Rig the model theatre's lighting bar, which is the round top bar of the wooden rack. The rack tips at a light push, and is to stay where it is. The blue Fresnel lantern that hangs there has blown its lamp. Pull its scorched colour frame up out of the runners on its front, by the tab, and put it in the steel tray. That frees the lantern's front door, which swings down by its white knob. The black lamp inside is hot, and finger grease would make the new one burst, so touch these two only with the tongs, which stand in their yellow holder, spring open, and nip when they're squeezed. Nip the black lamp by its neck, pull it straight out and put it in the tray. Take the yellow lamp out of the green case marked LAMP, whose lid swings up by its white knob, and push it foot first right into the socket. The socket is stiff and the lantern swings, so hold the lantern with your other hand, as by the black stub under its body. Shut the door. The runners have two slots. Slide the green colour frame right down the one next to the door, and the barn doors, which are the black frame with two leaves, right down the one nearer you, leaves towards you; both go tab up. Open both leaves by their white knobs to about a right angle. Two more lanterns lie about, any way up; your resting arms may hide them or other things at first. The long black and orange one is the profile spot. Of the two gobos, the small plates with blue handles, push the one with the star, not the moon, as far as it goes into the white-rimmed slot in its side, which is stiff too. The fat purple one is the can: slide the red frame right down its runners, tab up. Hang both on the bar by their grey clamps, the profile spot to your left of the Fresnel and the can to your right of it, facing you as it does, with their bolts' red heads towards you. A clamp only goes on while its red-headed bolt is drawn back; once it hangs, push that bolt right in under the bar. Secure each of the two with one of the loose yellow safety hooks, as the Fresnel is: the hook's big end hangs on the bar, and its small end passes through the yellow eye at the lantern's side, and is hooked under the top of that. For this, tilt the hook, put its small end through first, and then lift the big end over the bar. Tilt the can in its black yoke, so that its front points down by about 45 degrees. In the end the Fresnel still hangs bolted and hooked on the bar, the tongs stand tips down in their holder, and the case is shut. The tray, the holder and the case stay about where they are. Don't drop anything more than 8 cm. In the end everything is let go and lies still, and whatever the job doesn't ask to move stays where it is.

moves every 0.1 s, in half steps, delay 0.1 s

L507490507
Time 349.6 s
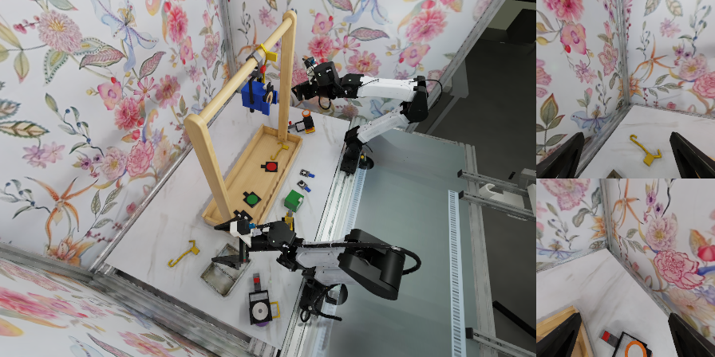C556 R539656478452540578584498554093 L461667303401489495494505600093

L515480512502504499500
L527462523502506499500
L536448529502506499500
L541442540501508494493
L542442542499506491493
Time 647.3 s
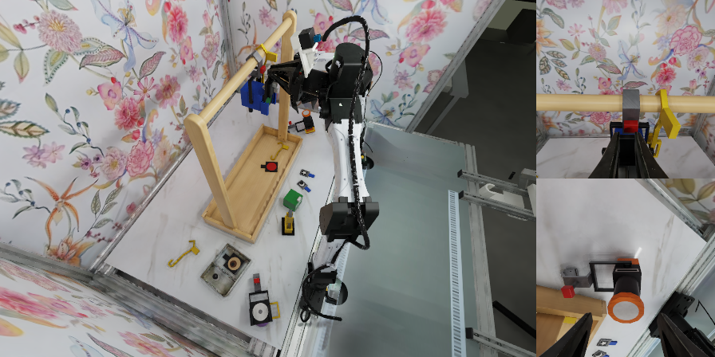C556 R547687475525597506596475508069 L502587391409495541542497591017

L500508507
L500508507497500499490
L500508507
L500508507497500499504
L500508507
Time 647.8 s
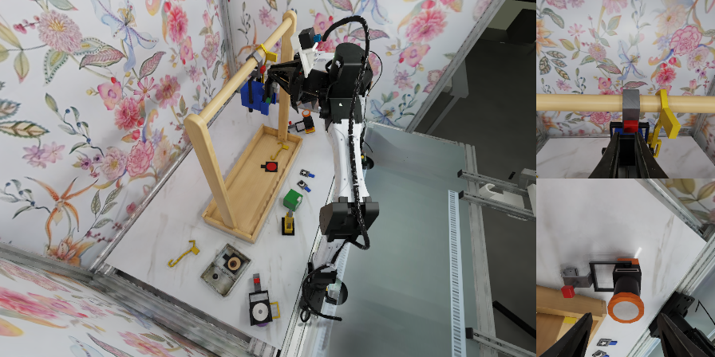C556 R547687475525597506596475508069 L502587391409495541542497591017

L500508507
L500508507497500499490
L500506507
L501504504497500499504
L501502504
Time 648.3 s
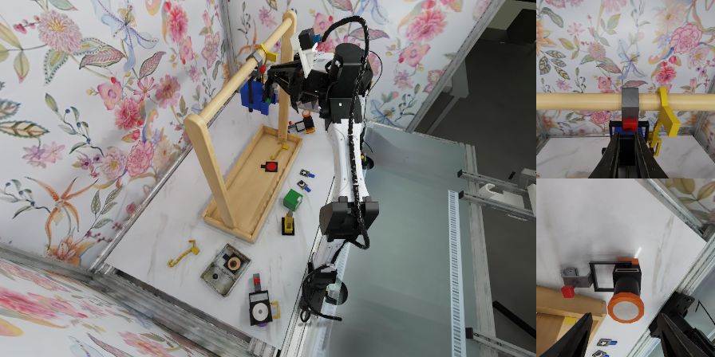C556 R547687475525597506596475508069 L502588391409496541542498591017

hold
L499500503500500500490
hold
L499500503501500502504
L502500503500502500500
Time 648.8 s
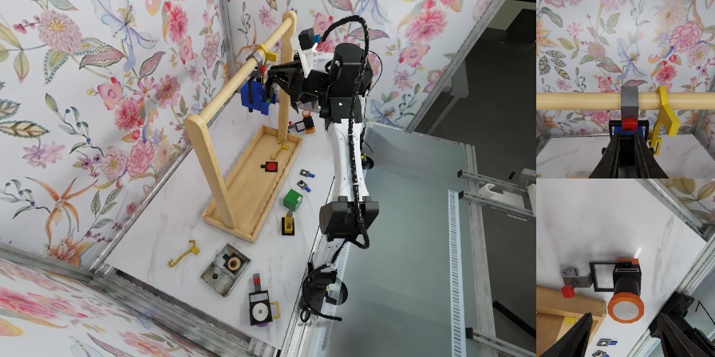C556 R547687475525597506596475508069 L502588392409496542542498591017

L505500504501502497500
L505500504499502496490
L504498502
L502502503498502497504
L503506505
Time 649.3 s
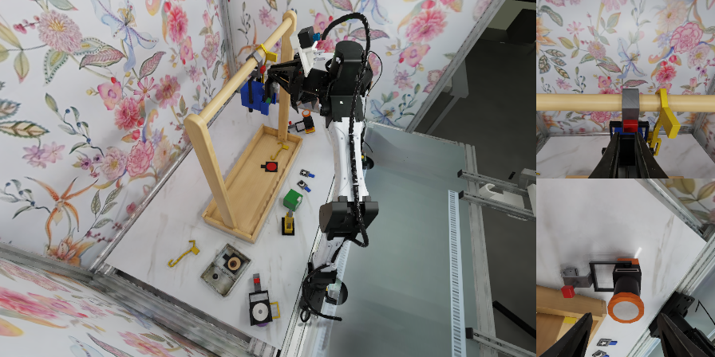C556 R547687475525597506596475508069 L502587391409497542542497591017

L503506505
L502504506500502500490
L503502505
L503502505500500500504
L503502505
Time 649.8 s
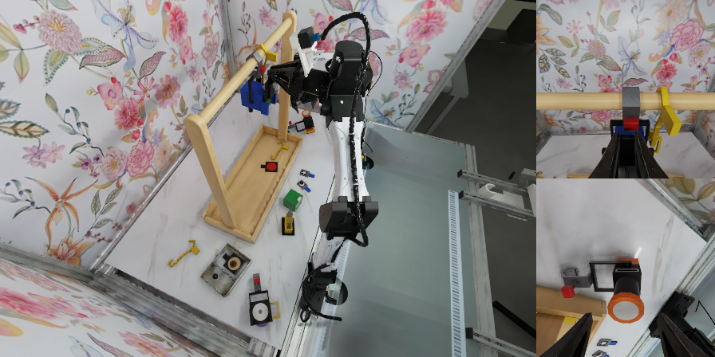C556 R547687475525597506596475508069 L502587391409498542542498591017

L502502506
L502502506500502500490
L503502505
L503502505500502500504
L503502505
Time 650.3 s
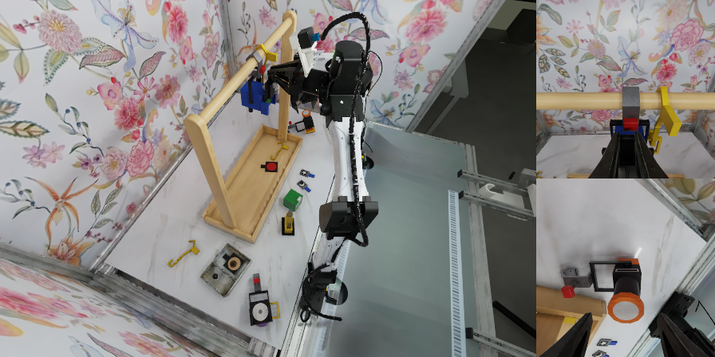C556 R547687475525597506596475508069 L502587391409498542542498591017

L503502505
L503502505500502500490
L503502505
L503502505500502500504
L503502505
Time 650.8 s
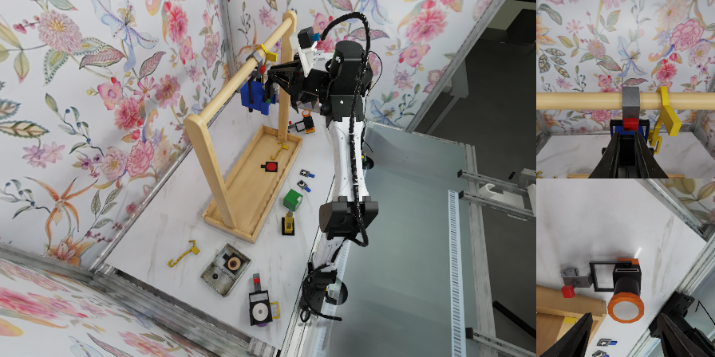C556 R547687475525597506596475508069 L502587391409498542542498591017

L502502503
L502502503500500500490
L502502503
L502502503500500500504
L503502505
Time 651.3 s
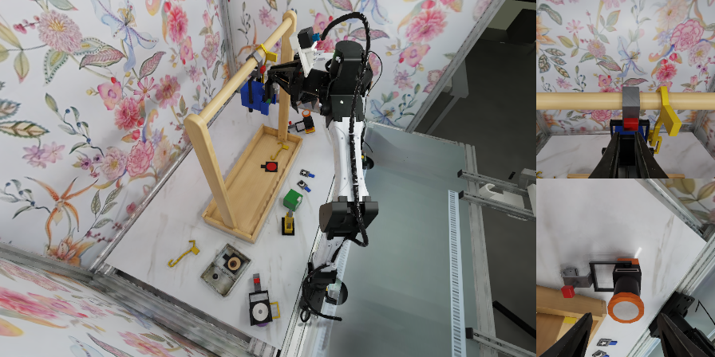C556 R547687475525597506596475508069 L502587391409498542542498591017

L503502505
L503502505500502500490
L502500503
L502500503500502500504
hold
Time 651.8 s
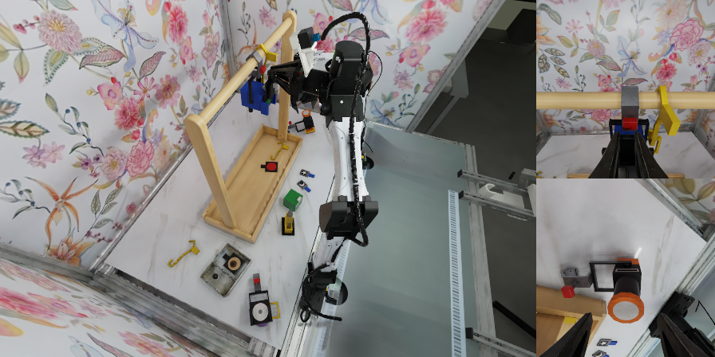C556 R547687475525597506596475508069 L502588391409498542542498591017

hold
L501500502500500500490
hold
L501500502500500500504
hold
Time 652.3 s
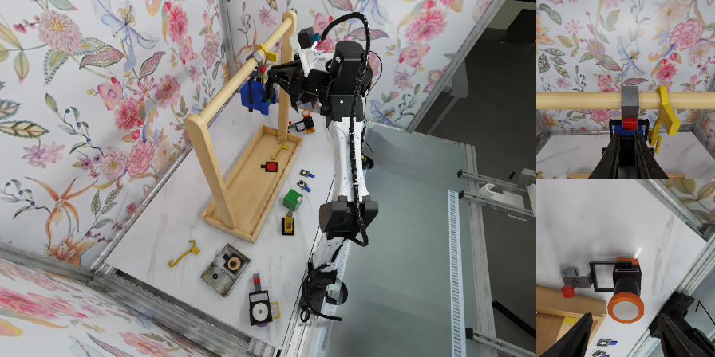C556 R547687475525597506596475508069 L502588391409498542542498591017

L502500503
L505498504500502500490
L505498504
L503496501503502501504
L502496499
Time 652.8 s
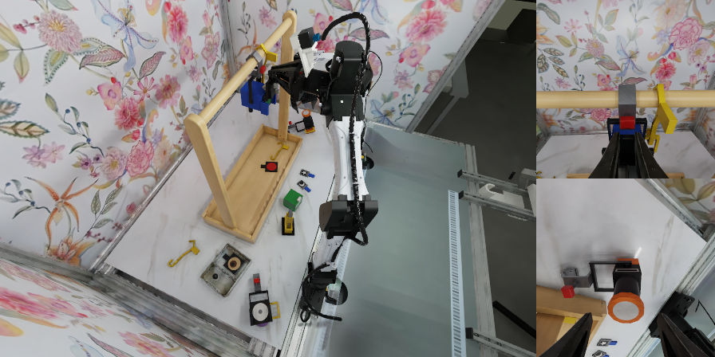C556 R547687475525597506596475508069 L503588392409498542542499591017

L502496499
L502496499503500501490
hold
L502498499500500500504
L500500500
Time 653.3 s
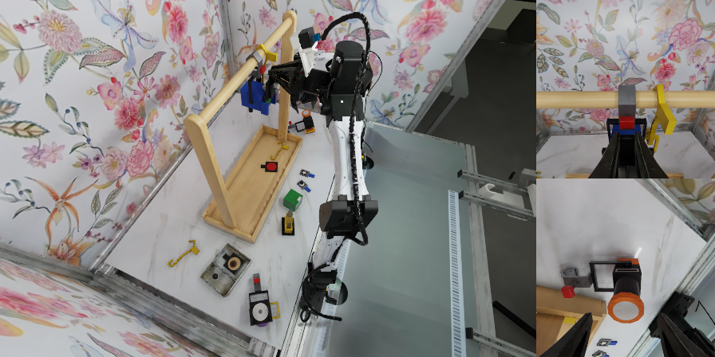C556 R547687475525597506596475508069 L503588392409498542542498591017

L500504500
L499506498500502500490
L499508498
L499508498503502501504
L500502493
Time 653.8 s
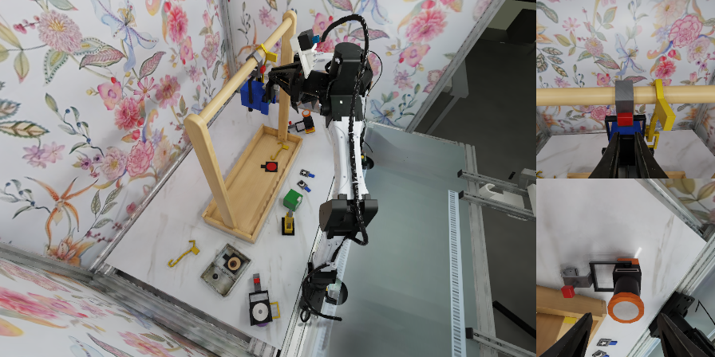C556 R547687475525597506596475508069 L503591393409499542542500591017

L499502488
L499496484507502500490
L498490482507502500490
L499490484507502500504
L499496484507502500500
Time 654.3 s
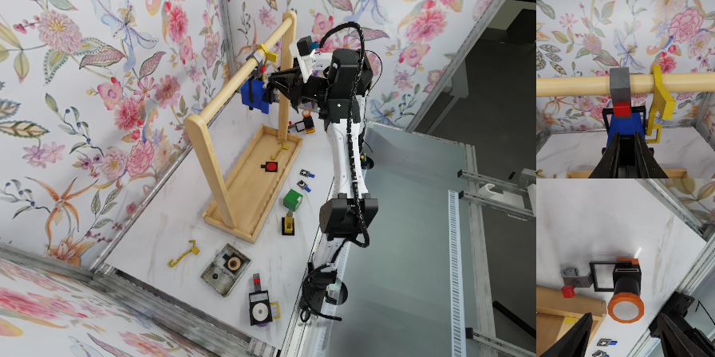C556 R547687475525597506596475508069 L503594394409500542542501591017

L499498484507502500500
L499498484507502500490
L498498487507502500490
L498498487507502500504
L498500487507502500500
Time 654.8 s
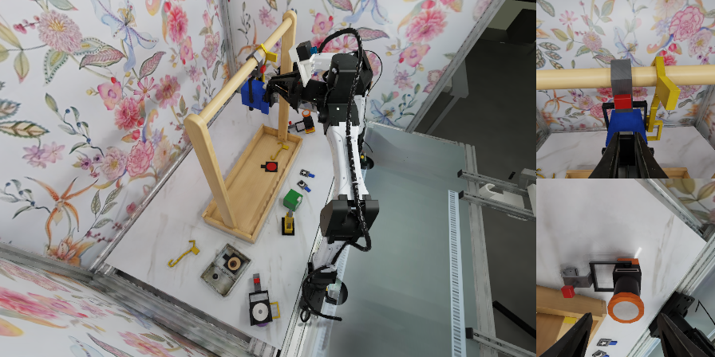C556 R547687475525597506596475508069 L503596394409499542542501591017

L498504487507502500500
L498504489506500501490
L498504489
L498506489504502499504
L498508489
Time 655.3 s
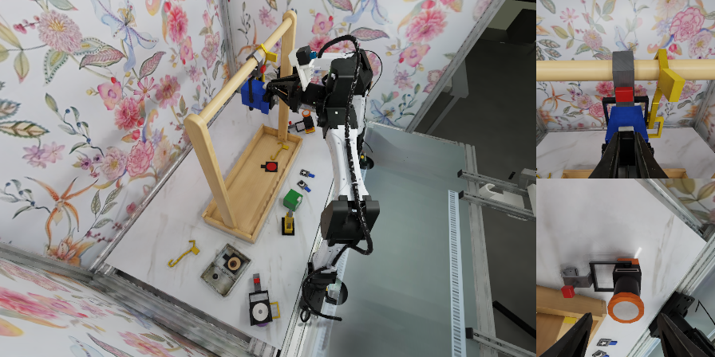C556 R547687475525597506596475508069 L502599393409498542542498591017

L498504489
L497504492500502500490
L498504494
L498504494498502501504
L498504494
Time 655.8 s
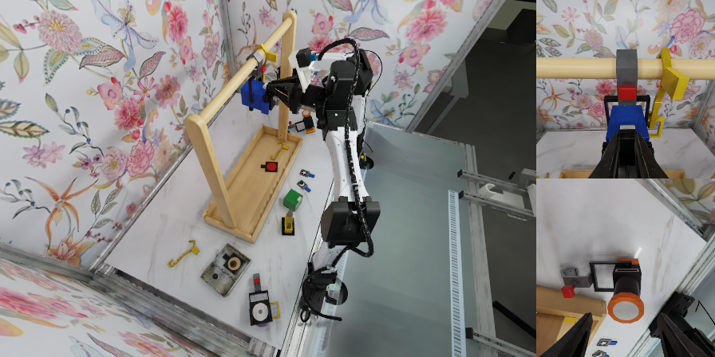C556 R547687475525597506596475508069 L502599393409498542542497591017

L498504494
L498502494496502501490
L498504494
L498502494496500501504
L498502494
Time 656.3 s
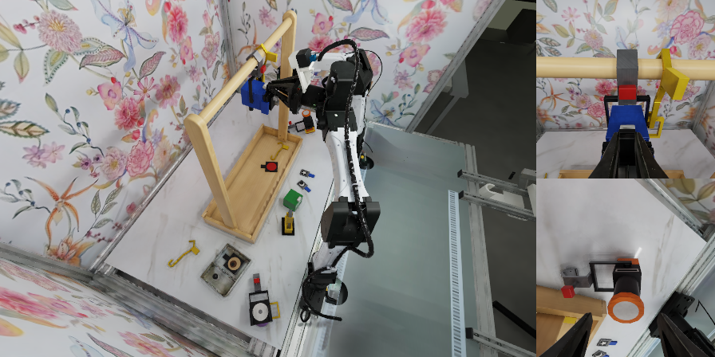C556 R547687475525597506596475508069 L502599393409497542542496590017

L498502494
L498502494496500501490
L498502494
L498504494496500501504
L498504494
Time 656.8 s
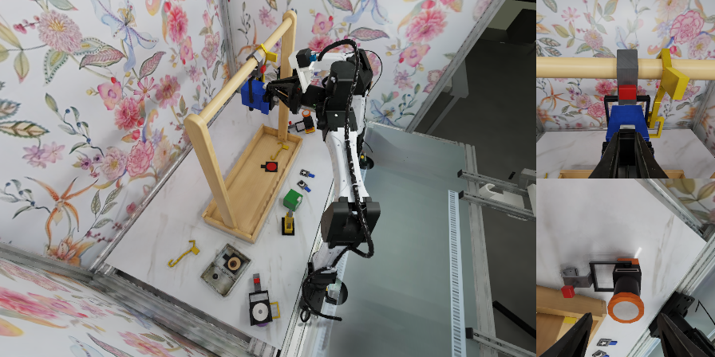C556 R547687475525597506596475508069 L503599393410497542543497590017

L498504497
L499504498497500499490
hold
L500504500497500499504
hold
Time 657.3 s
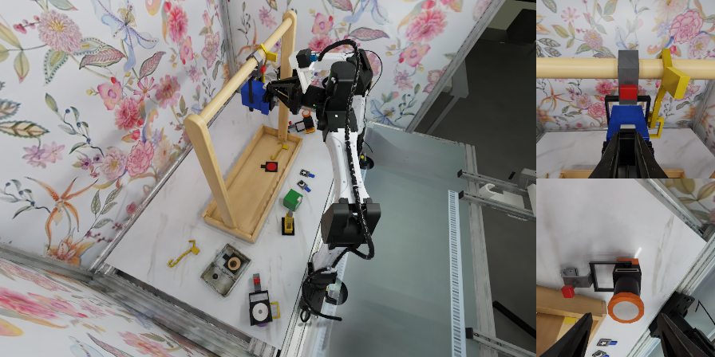C556 R547687475525597506596475508069 L503599392410498543543497590017

hold
L499504498497500499490
hold
L500504500497500499504
hold
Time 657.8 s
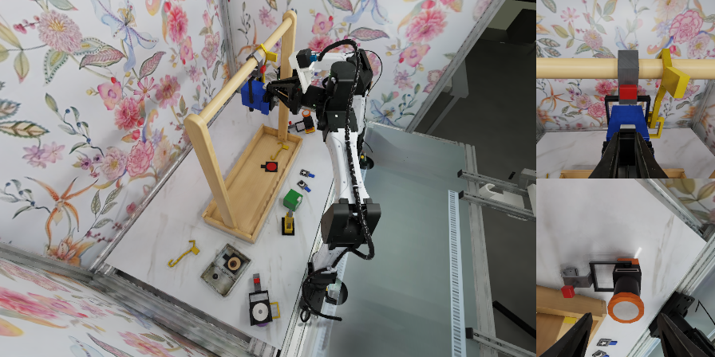C556 R547687475525597506596475508069 L503599392410498543543497590017

hold
L498504501498500501517
L498504501498500501517
L500502500500500500512
L500494500
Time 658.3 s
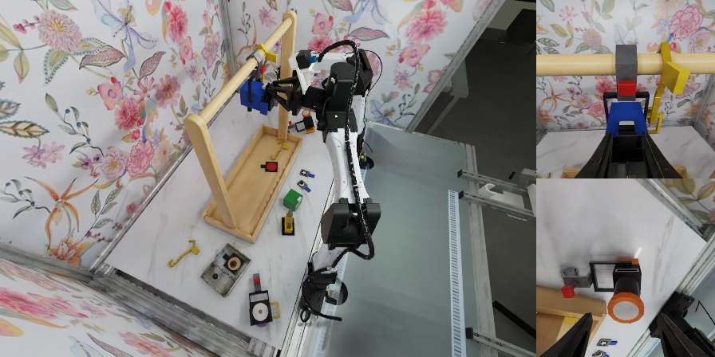C556 R547687475525597506596475508069 L503600392410499543543500590033

L501492497
L499490498506500501500
L519488489507500500500
L535490481507500500500
L552488470507498500500
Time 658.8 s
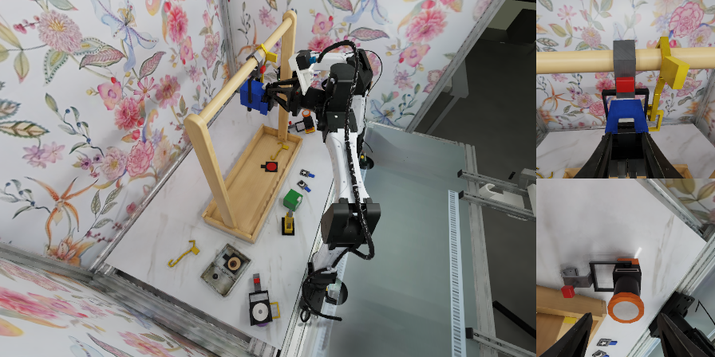C556 R547687475525597506596475508069 L504601393410500544544501590034

L559482458509498499500
L547478447509494499500
L532480443509492499500
L519494449506492498495
L513508458504492499495
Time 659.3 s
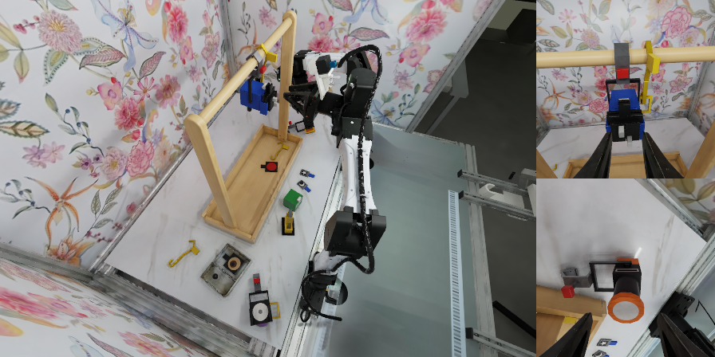C556 R547687475525597506596475508069 L515601386411499546546501589032

L509526477503494498495
L506532491505494497500
L504526499508496497500
L501518502511496498500
L497512502512496497500
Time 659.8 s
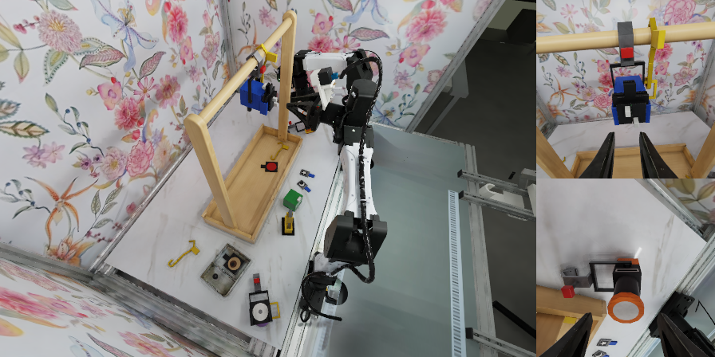C556 R547687475525597506596475508069 L516609385411502545545507589028

L496502501515496497500
L494498502515496497500
L489496502513496498500
L486490504513498498500
L483490507512498497500
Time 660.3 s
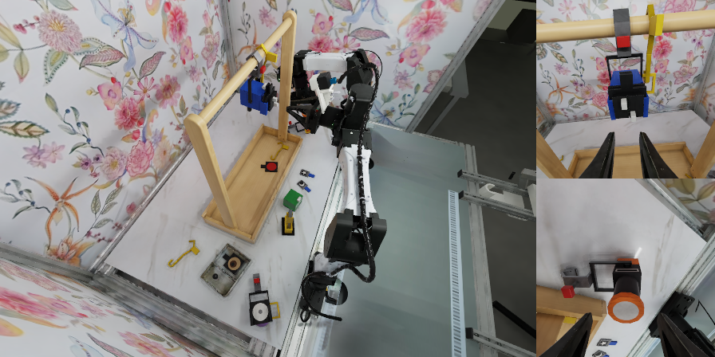C556 R547687475525597506596475508069 L516611385410501545545505589028

L483492507511498498500
L487492506509498499500
L493492507509500499500
L494492506509500499500
L494492506509498499500
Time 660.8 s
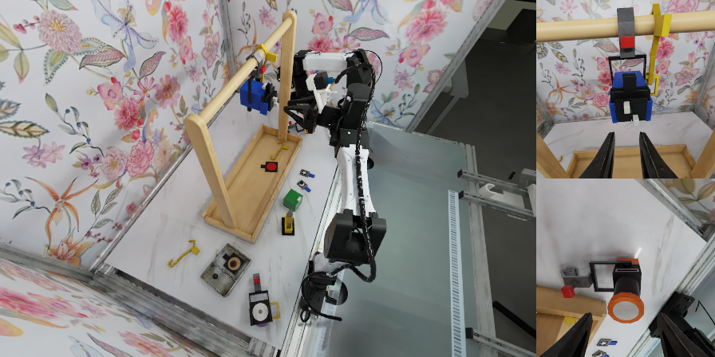C556 R547687475525597506596475508069 L514611385410501544544504590028

L495492503509498499500
L495492503509498499500
L495492503509498499500
L495492503509498499500
L495492503509498499500
L495494503509498499500
L496496505506498498500
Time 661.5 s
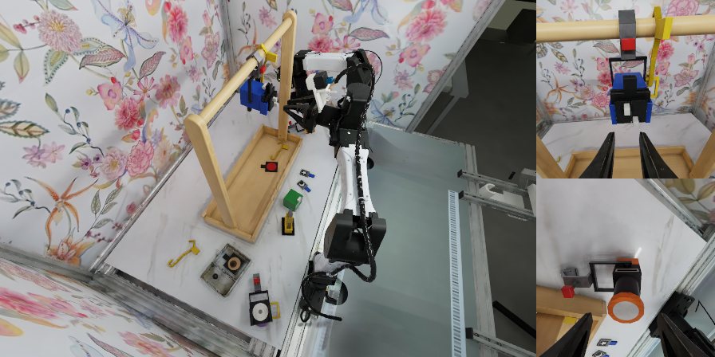C556 R547687475525597506596475508069 L514610385410500544544501590028

L499500506
L501502504
hold
hold
hold
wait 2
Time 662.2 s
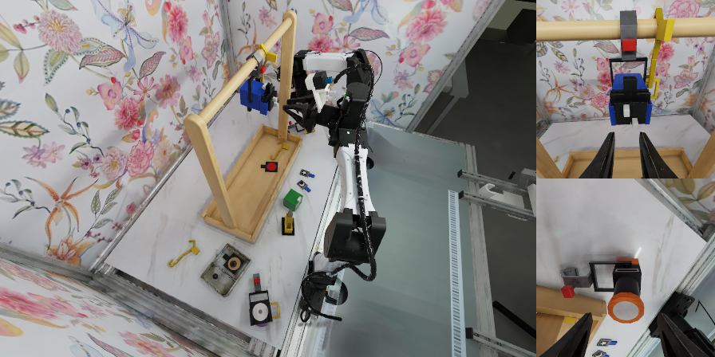C556 R547687475525597506596475508069 L513610386410500544544501590028

hold
L500496500
L500494500
hold
hold
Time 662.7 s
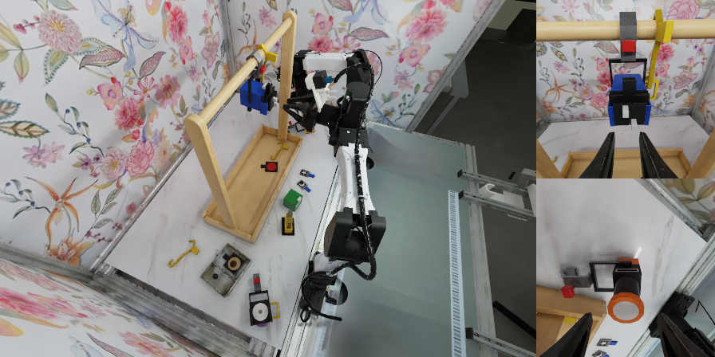C556 R547687475525597506596475508069 L513609386410500544544499590028

hold
L500504500
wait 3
L486498504
L477494508498498501500
L477494508
L481494511
L485494510498500501500
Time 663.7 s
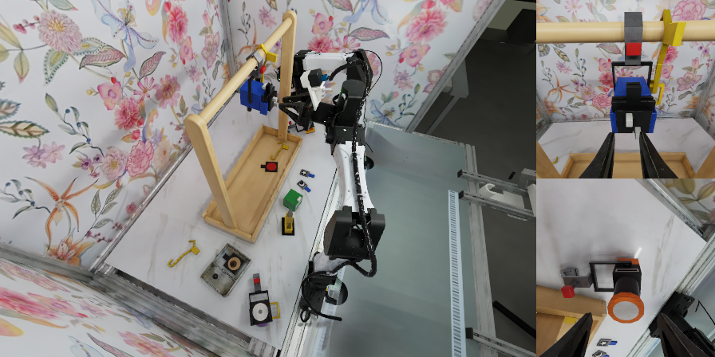C556 R547687475525597506596475508069 L510609387409500542542500591028

L483492511
L488494508
L488498508
L488498508
L487498509
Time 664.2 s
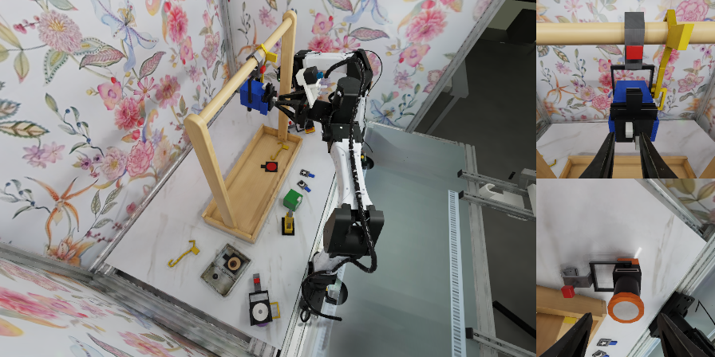C556 R547687475525597506596475508069 L507608388409500541541499591028

L487498509
L491500508
L494498506
L498498504
hold
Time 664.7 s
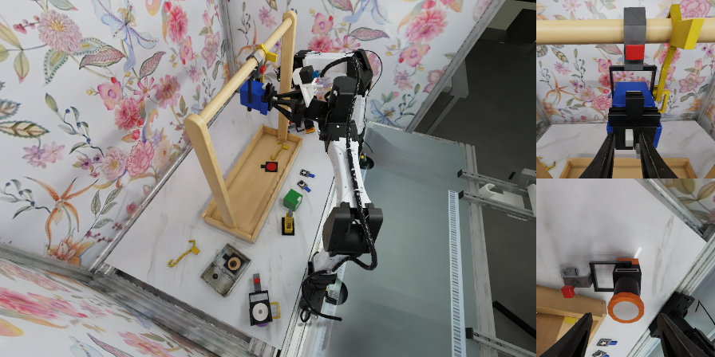C556 R547687475525597506596475508069 L505608389409500541541499591028

L498498501498500501479
L498498501498500501479
L498498501498500501491
hold
hold
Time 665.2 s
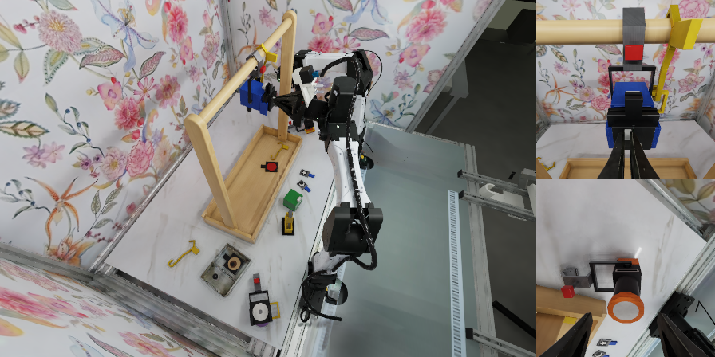C556 R547687475525597506596475508069 L505608389409500541541499591007

hold
hold
hold
hold
hold
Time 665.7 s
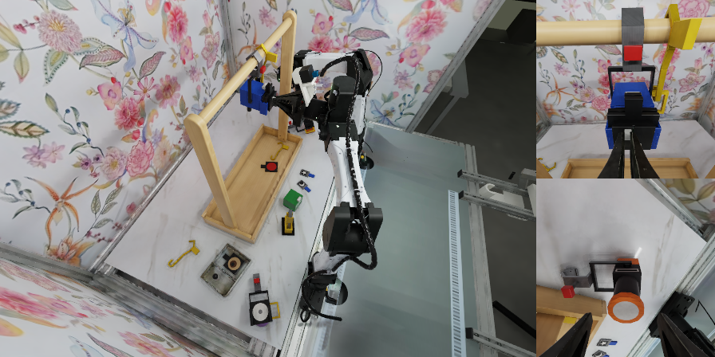C556 R547687475525597506596475508069 L505608389409500541541500591007

L502498499500510500500
L503498498500520500500
L504500495500532500500
L507498488502540499500
L511498491502546499500
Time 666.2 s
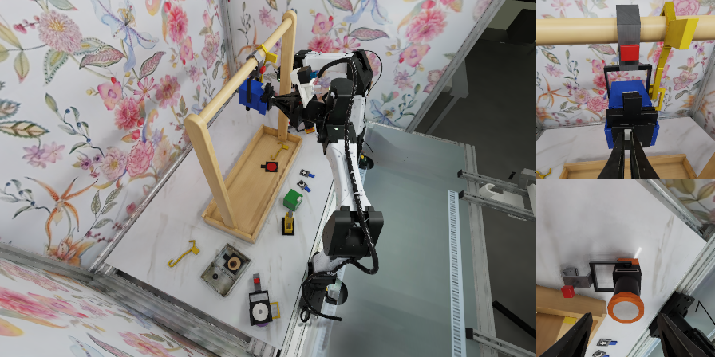C556 R547687475525597506596475508069 L504609389413501549549501587007

L514498496503548501500
L515500497503550501500
L515500497502550499500
L516500499502550499500
L516500499502552499500
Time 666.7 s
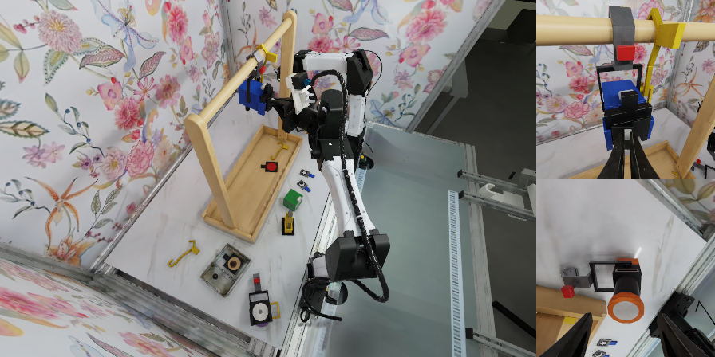C556 R547687475525597506596475508069 L504608388429501570570500571008

L519502499502552499500
L522504500502552499500
L523504502502552499500
L522504500502552499500
L522504500502550499500
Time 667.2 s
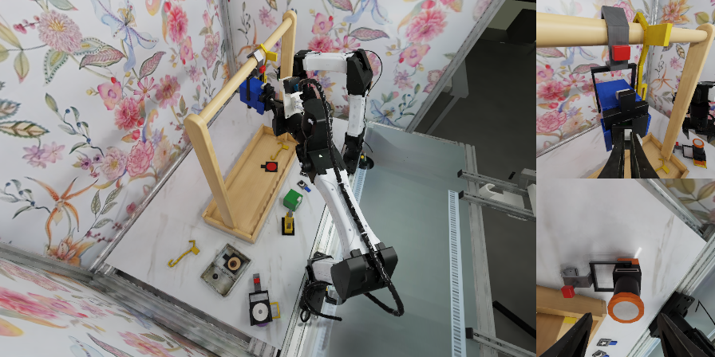C556 R547687475525597506596475508069 L504608387454502589589500546008

L522504500502550499500
L522504497503550498500
L521504496503550498500
L521502496503548498500
L521504496503548498500
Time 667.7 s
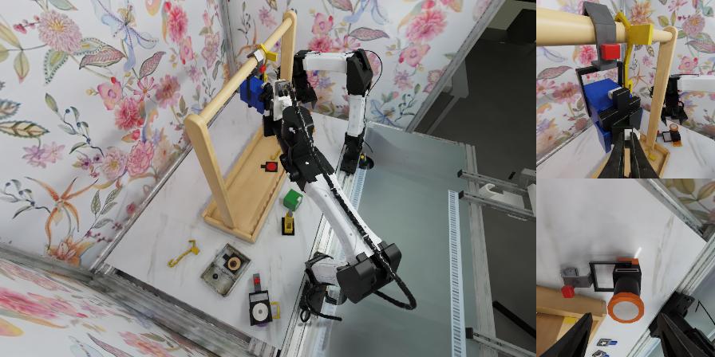C556 R547687475525597506596475508069 L504608386477502597597500523007

L521504498503550498500
L518504498502550499500
L518502498501552497500
L518502495501552497500
L517502496499552496500
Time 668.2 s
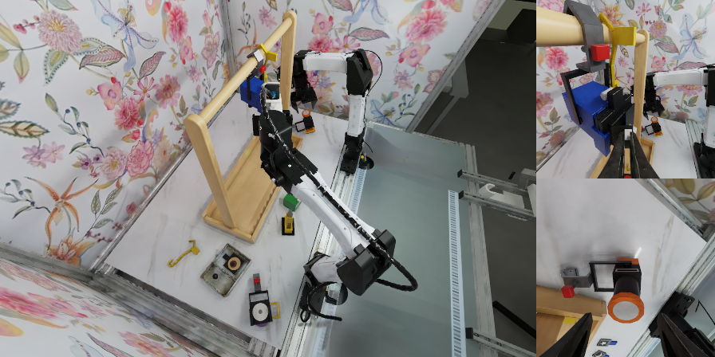C556 R547687475525597506596475508069 L504608385508501600600500492007

L514502496499550496500
L513502494499550496500
L510502493499548496500
L510502493499544496500
L508502494499540496500
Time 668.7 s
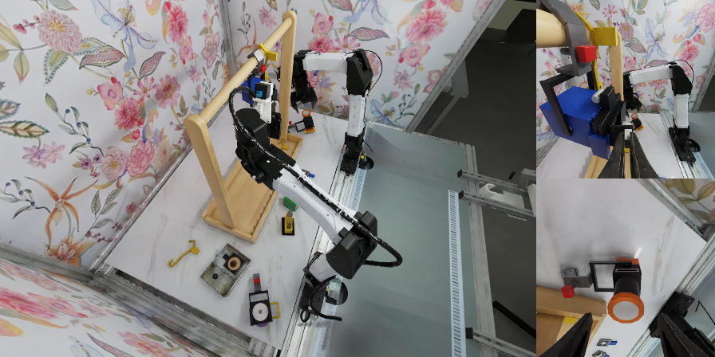C556 R547687475525597506596475508069 L504608385535500594594500465007

L508502494498532494500
L506502494498526494500
L506502494497518495500
L505502497497510495500
L505502497497506495500
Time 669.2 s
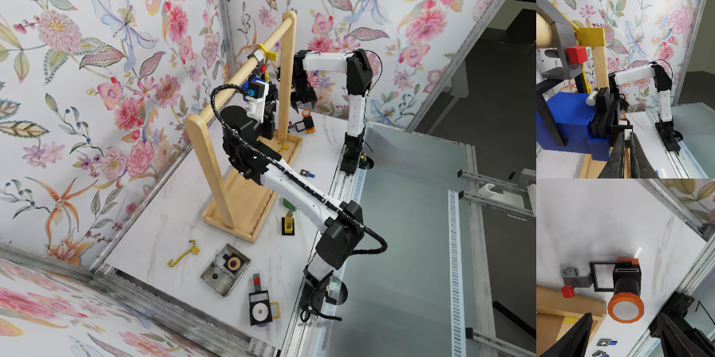C556 R547687475525597506596475508069 L504608384551500586586500449007

L503502498497502495500
L503502498497502495500
hold
hold
hold
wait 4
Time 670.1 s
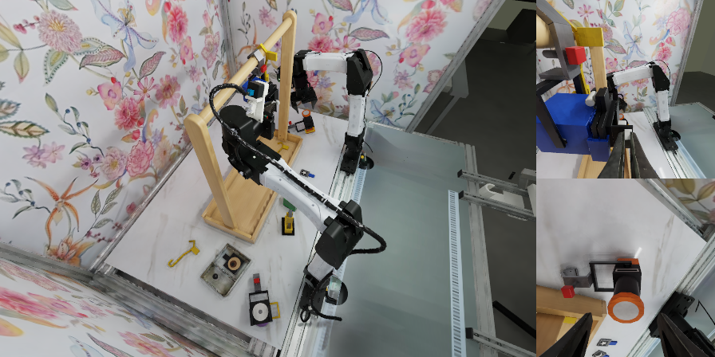C556 R547687475525597506596475508069 L505608384552500585585499448007

hold
hold
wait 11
R503514501
R508526502
R513538501499500498500
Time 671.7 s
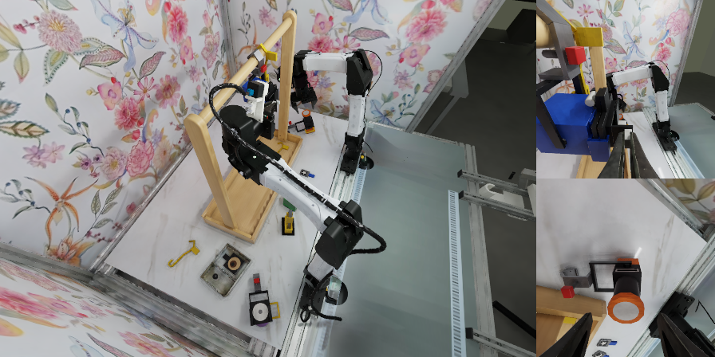C556 R547688475525597505596474508069 L505608384552500585585498448007

R509540503499500498500
R506538506
R507540507501498502500
R510542508500498500500
R507538510
